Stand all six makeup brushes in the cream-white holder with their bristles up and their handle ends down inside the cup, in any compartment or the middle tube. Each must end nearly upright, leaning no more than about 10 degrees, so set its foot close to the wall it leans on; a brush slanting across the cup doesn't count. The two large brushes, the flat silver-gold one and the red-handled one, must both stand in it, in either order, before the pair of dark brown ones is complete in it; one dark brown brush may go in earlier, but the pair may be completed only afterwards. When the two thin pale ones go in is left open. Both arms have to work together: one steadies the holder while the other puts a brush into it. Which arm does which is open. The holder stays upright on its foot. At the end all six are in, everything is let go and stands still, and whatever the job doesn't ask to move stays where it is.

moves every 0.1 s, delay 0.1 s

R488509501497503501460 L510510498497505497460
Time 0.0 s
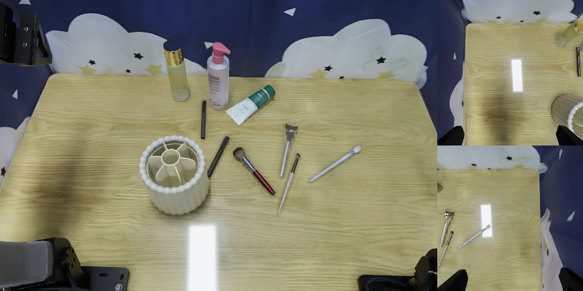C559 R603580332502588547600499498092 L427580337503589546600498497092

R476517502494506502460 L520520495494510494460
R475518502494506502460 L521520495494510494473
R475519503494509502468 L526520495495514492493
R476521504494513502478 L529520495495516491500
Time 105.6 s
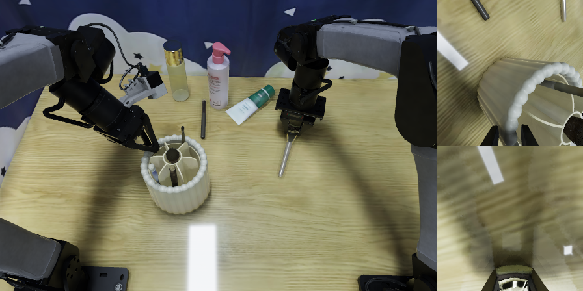C559 R545654354496599486596500471027 L470627327553584489569450448024

R496504498499499502495
R496496498499499502506 L499501499
R496488498 L499501500
R497474500 L499502500
R498461501 L499502499
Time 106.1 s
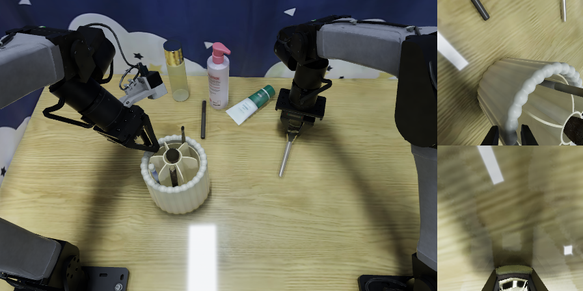C559 R545654354497599486596499471027 L470627327553584489569450448024

R491447499505495505500
R484439495512491507500 L499502499
R477433486517487509500 L499501500
R470425483522484511500 L499501499
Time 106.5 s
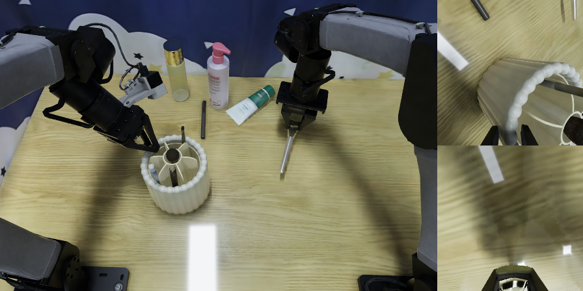C559 R544646352496599488596501473027 L470627327553584489569450448024

R467425485526482513500 L499501500
R467430490528482513500 L499501500
R468435493528483513500 L499501500
R468437496529483513500 L499502499
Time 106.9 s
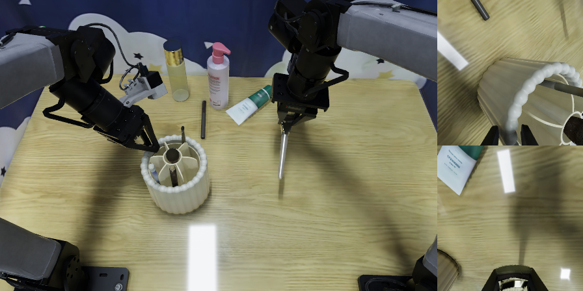C559 R535628343488599503599513490027 L470627327553584489569450448024

R469437497530483513500 L499501500
R470436498531484513500 L499501500
R469436498532484514500 L499501500
R469436498533484514500
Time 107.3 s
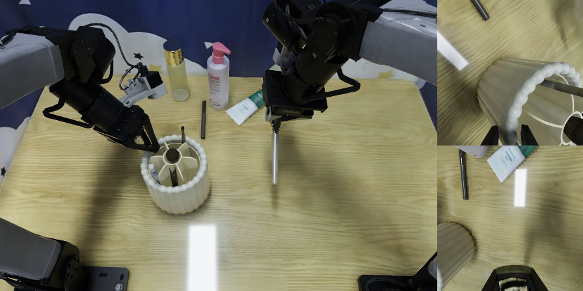C559 R526616336477595519597522509027 L470627327553584489569450448024

R469438498533484514500
R469437499533484515500
R468438499534484516500 L499502499
R468438499534484516500
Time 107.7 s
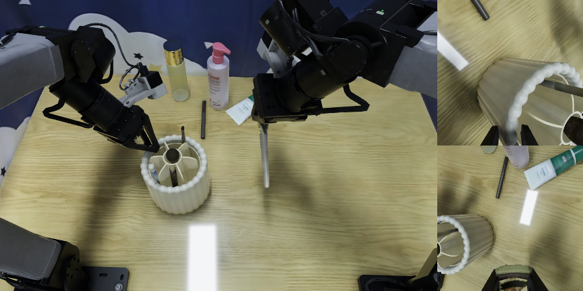C559 R519607330464588533592526530027 L470627327553584489569450448024

R467438498535484517500 L499501499
R466436499535485518500 L499501500
R467437499535485519500
R467436499535485520500 L499501499
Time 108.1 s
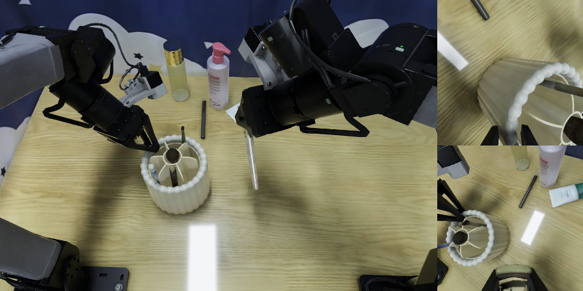C559 R511601324451577542583525550027 L470627327553584489569450448024

R469437498536485521500 L499502499
R470436498536485522500 L499501500
R471434497536486524500
R470431497536486525500
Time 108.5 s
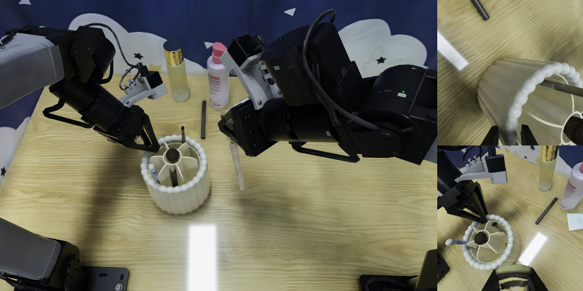C559 R503599319436561547570519569027 L470627327553584489569450448024

R467427492536486526500 L499501500
R474429495530490523500 L499501499
R474426492530490524500 L499501500
R482429496525493521500 L499501500
